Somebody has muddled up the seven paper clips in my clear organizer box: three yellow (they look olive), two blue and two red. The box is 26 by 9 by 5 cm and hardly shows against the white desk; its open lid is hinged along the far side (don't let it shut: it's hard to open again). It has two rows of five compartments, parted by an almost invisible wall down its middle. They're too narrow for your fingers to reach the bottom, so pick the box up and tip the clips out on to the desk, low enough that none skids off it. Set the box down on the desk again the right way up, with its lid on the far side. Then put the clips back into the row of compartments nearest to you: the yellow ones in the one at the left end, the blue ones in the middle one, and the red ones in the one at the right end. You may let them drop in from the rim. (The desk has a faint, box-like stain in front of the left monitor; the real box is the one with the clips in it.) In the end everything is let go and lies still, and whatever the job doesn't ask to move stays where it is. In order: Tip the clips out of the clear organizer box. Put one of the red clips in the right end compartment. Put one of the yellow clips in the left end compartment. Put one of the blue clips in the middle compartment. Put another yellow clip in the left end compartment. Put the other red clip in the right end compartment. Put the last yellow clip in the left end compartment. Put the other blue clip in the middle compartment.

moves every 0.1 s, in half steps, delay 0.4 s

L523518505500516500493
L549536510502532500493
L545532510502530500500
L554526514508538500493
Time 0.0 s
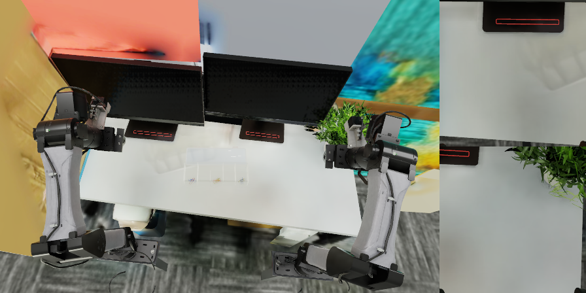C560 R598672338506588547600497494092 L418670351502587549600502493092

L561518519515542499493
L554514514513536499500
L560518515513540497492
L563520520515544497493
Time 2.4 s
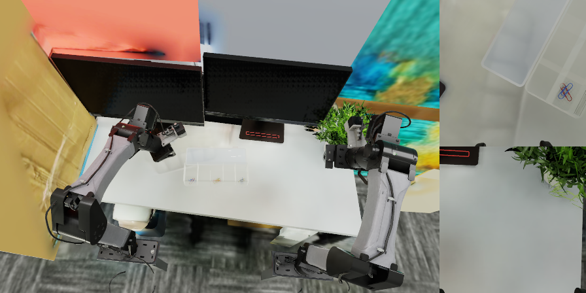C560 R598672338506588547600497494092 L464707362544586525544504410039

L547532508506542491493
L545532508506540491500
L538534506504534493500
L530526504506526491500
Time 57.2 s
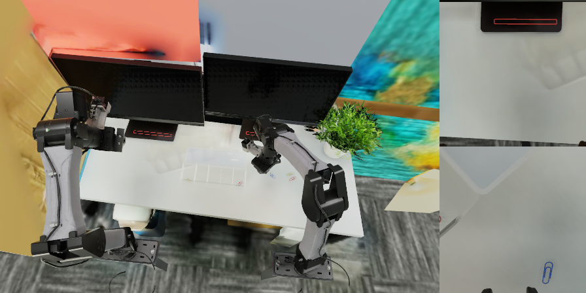C560 R552731353497600499570503572026 L418670351503587549600501493091

R525516509511498496500
R525516507509500496500
R523514507509500496500
R522514505507500495500
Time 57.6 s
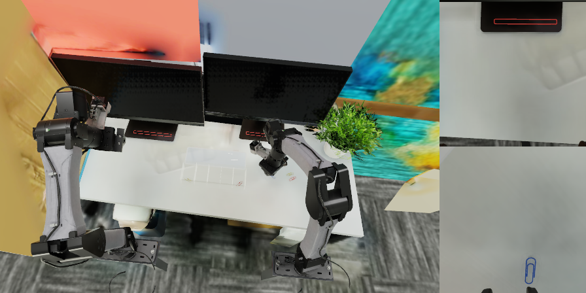C560 R558736354497600500571503571026 L418670351503587549600501493091

R522516503505500495500
R522516503505500495500
R522518501503500495500
R521520498503500495500
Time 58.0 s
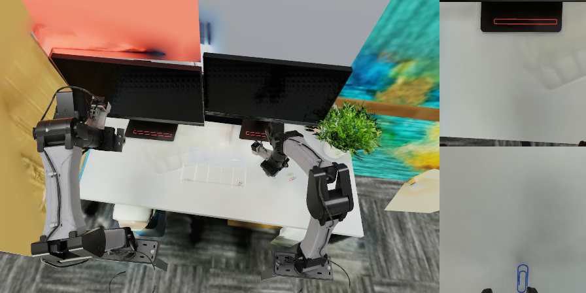C560 R559738355496600501571502571026 L418670351503587549600501493091

R517516497503500495500
R515514497501500494500
R515510497501500494500
R515508497501500494500
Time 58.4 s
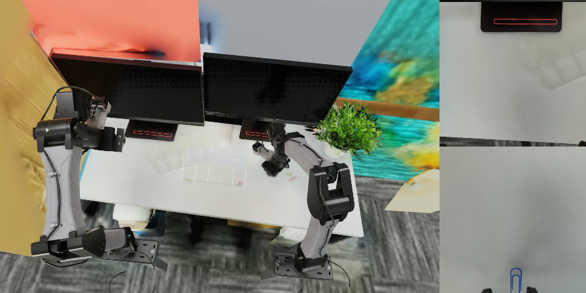C560 R561740355496600503571501570026 L418670351503587549600501493091

R515506497501500494500
R515506497501500494500
R513506497
R509504498
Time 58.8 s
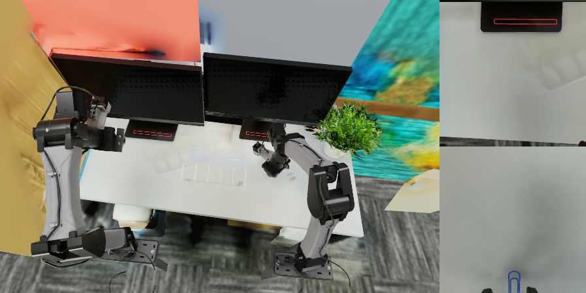C560 R561741355496600502571501570026 L418670351503587549600501493091

hold
hold
hold
hold
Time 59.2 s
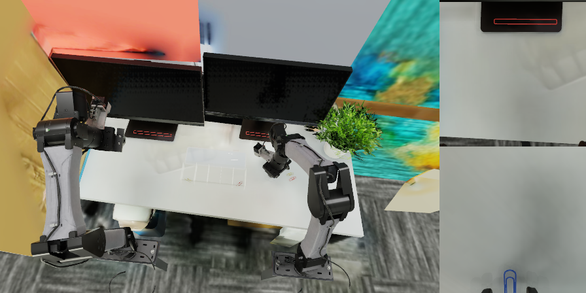C560 R562742355498600502571499570026 L418670351503587549600501493091

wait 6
R500504498
R501512496496502499500
R503516495
R503518497494502499500
R503520497494502499500
R501522496492502498500
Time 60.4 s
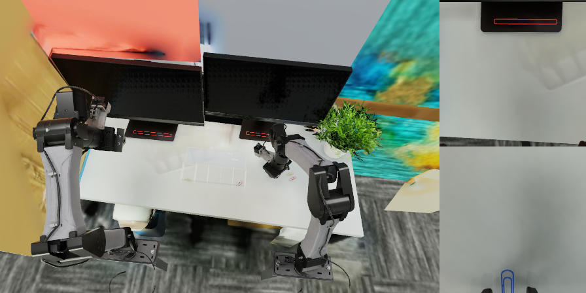C560 R563742354499600502571499570026 L418670351503587549600501493091

R501520496494502499500
R500518498
R500512498
R500512498
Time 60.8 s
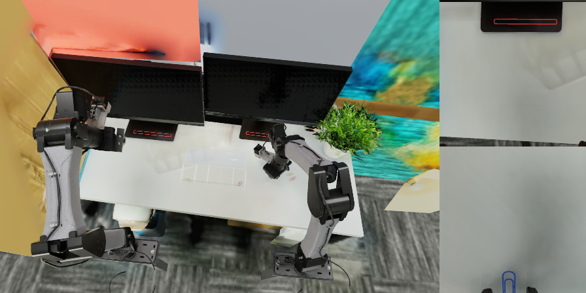C560 R563743354499600501571500570026 L418670351503587549600501493091

R500512498
R500512498
R500512498496502499481
R500512498496500499481
R501512496496500501491
R499510494
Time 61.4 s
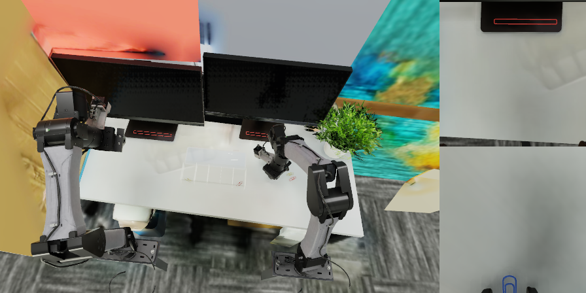C560 R563744354500600501571500570021 L418670351503587549600501493091

R497510493494500501500
R499510494
R498496500500502502500
R497484503503500503500
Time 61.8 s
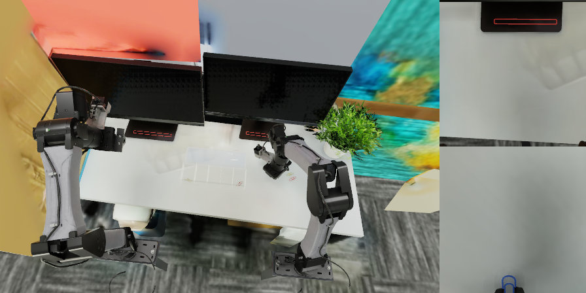C560 R563744354500600501571499570009 L418670351503587549600501493091

R492464498
R489444496
R472422480505496505500
R458400466507490508500
R435380449510484510500
R418372433512480513500
R416392425509482514500
R421416418505486513500
R432438418501490513500
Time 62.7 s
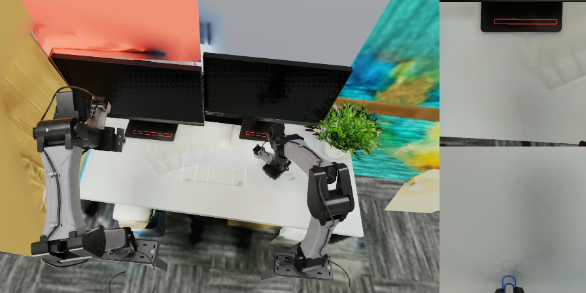C560 R560738352500600502568498573009 L418670351503587549600501493091

R432454416499490512500
R430458417501490513500
R429460421503490513500
R422460436503490513500
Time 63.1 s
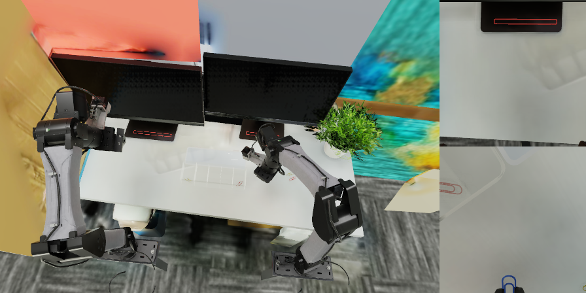C560 R547726343496600507560497580009 L418670351503587549600501493091

R416462453505490515500
R411464467505490515500
R403464485507490516500
R395466502506490518500
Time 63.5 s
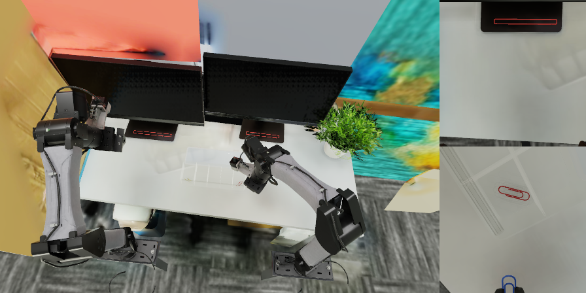C560 R536725333493600507553498585009 L418670351503587549600501493091

R394472510506490518500
R399482523506490518500
R401484534506488518500
R405484543508488518500
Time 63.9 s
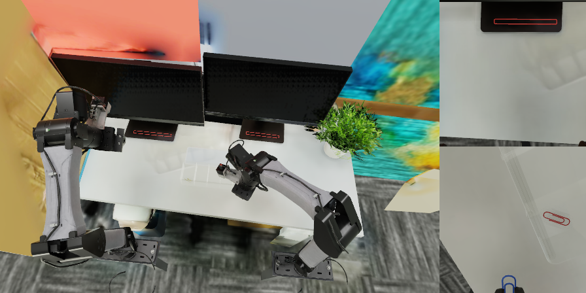C560 R524723329490599507546498589009 L418670351503587549600501493091

R425480533508490518500
R440480530508490518500
R451478530507488516500
R451480537507488516500
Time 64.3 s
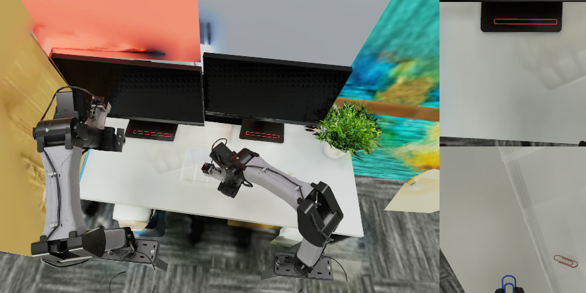C560 R511726334488599507542499591009 L418670351503587549600501493091

R455482537507490516500
R463480531507490516500
R467476530507492516500
R467474530507492516500
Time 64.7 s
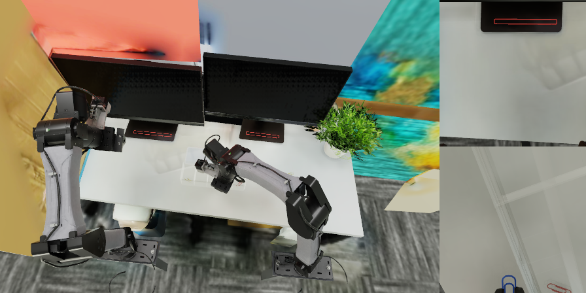C560 R507728338487599507539499592009 L418670351503587549600501493091

R466474527507492516500
R466474525507492516500
R468474526507492514500
R471472522507494514500
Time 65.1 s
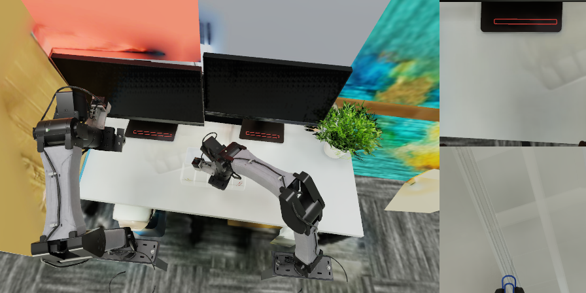C560 R505729341485599507537499593009 L418670351503587549600501493091

R473470519507496514500
R477470513505496513500
R477470511505496513500
R477470511505496513500
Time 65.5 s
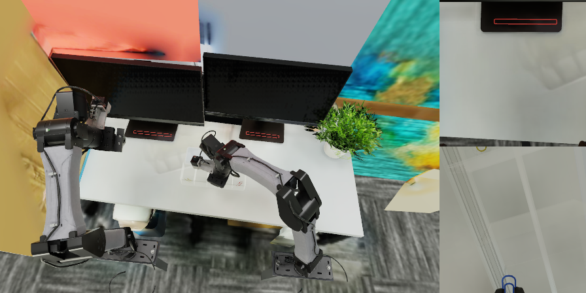C560 R504730343485599507536499593009 L418670351503587549600501493091

R477470511505496513500
R479472512506496511500
R486478507504498509500
R493486505503498505500
R498490502
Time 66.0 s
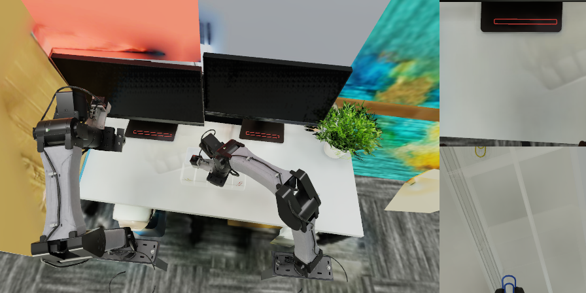C560 R502729344482598508535499594009 L418670351503587549600501493091

R500490500
R500490500
R500492500
R500492500
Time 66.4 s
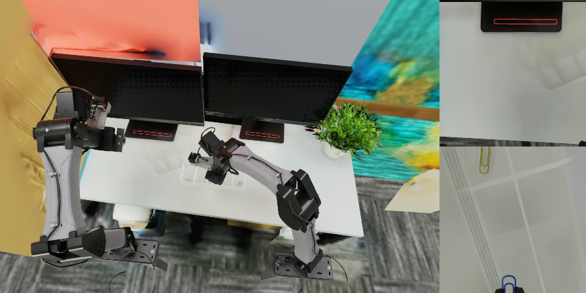C560 R501728344480598508534499594009 L418670351503587549600501493091

R500492500
R500492500
R500492500
R500492500
R500492500
R500494500
R500496500
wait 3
